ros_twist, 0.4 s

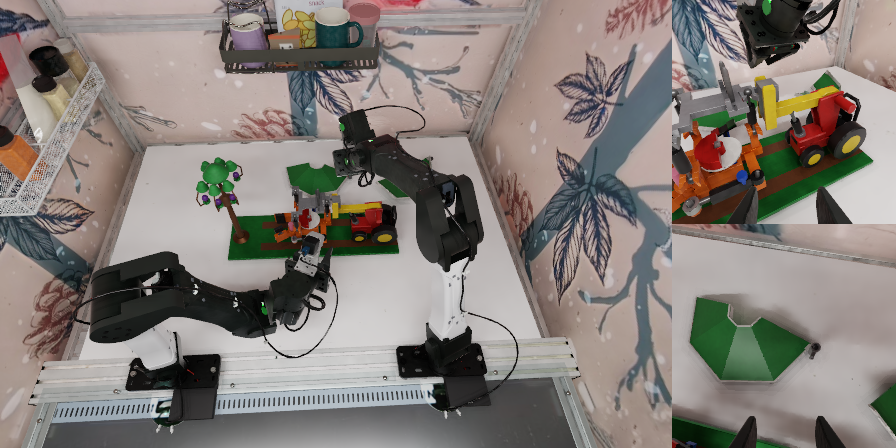R 497 -112 153, 60 17 -78, 22 -97 -4, 37. L 231 -38 154, 89 -42 -16, -43 -90 -1, 37. Camera -193 -48 893, 55 -3 -83, -4 -100 0

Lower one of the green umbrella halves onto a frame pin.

right_twist: {linear: {x: 0.065, y: -0.024, z: -0.172}, angular: {x: -0.04, y: 0.03, z: -0.50}}
right_gripper: {position: 0.036}
left_twist: {linear: {x: 0.000, y: 0.000, z: -0.001}, angular: {x: 0.00, y: 0.00, z: 0.00}}
left_gripper: {position: 0.037}
